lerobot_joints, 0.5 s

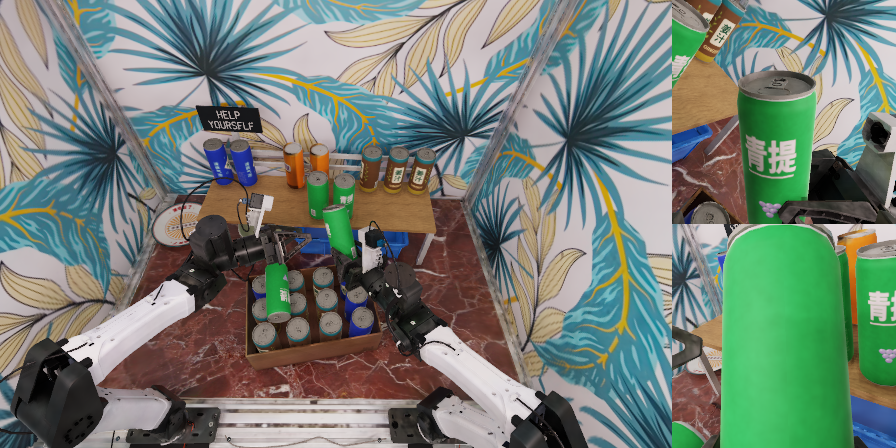R joints 33 61 36 21 -1 11, 321 -92 284, 82 56 -8, 54 -82 -19, 56. L joints -28 79 57 20 39 -39, 323 8 331, 38 -92 -4, -69 -31 65, 86. Camera -98 -59 896, 63 -2 -78, 0 -100 2
{"right_j1.pos": 33.1, "right_j2.pos": 61.0, "right_j3.pos": 36.4, "right_j4.pos": 21.1, "right_j5.pos": -1.2, "right_j6.pos": 10.8, "right_grip.pos": 60, "left_j1.pos": -28.4, "left_j2.pos": 78.7, "left_j3.pos": 56.7, "left_j4.pos": 19.9, "left_j5.pos": 39.0, "left_j6.pos": -38.7, "left_grip.pos": 92}

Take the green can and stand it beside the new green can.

{"right_j1.pos": 33.3, "right_j2.pos": 61.1, "right_j3.pos": 36.6, "right_j4.pos": 20.4, "right_j5.pos": -0.7, "right_j6.pos": 10.8, "right_grip.pos": 47, "left_j1.pos": -32.8, "left_j2.pos": 86.2, "left_j3.pos": 60.7, "left_j4.pos": 25.3, "left_j5.pos": 33.3, "left_j6.pos": -38.8, "left_grip.pos": 92}
